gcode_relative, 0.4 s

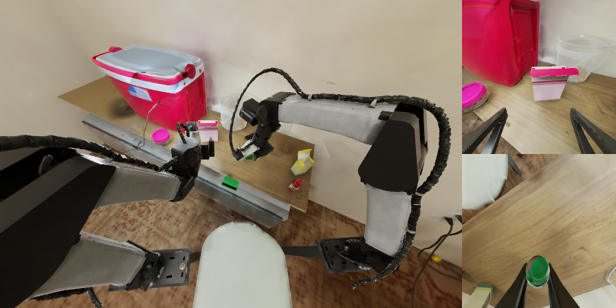R 348 -32 61, 0 8 -100, 86 50 4, 28. L 405 195 109, 96 -4 -27, -5 -100 -2, 93. Camera 38 92 511, 58 -5 -81, -5 -100 3

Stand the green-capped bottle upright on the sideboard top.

T1 G91 G1 X22.4 Y26.5 Z7.8 A12.4 B6.5 C-8.8 S23.4
T2 G91 G1 X0.0 Y0.0 Z0.0 A0.0 B0.0 C0.0 S92.8
